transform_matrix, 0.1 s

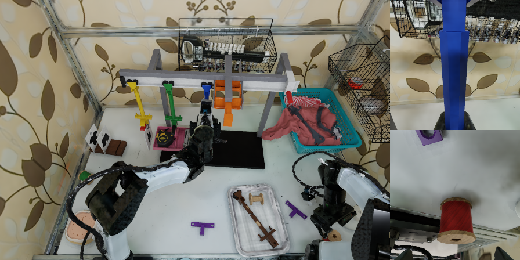R 106 -389 71, -40 -20 -89, 45 -89 0, 78. L 450 20 279, 100 -8 0, -8 -100 0, 14. Camera -115 49 881, 62 2 -78, 0 -100 -2
right matrix: 0.796 0.453 -0.401 0.106 0.406 -0.891 -0.201 -0.389 -0.448 -0.003 -0.894 0.071; gripper: 0.078
left matrix: 0.004 -0.083 0.997 0.450 -0.003 -0.997 -0.083 0.020 1.000 -0.003 -0.004 0.279; gripper: 0.014

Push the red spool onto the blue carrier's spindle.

right matrix: 0.794 0.455 -0.404 0.105 0.406 -0.890 -0.205 -0.389 -0.453 -0.001 -0.892 0.071
left matrix: 0.002 -0.083 0.997 0.450 -0.001 -0.997 -0.083 0.020 1.000 -0.001 -0.002 0.279; gripper: 0.000
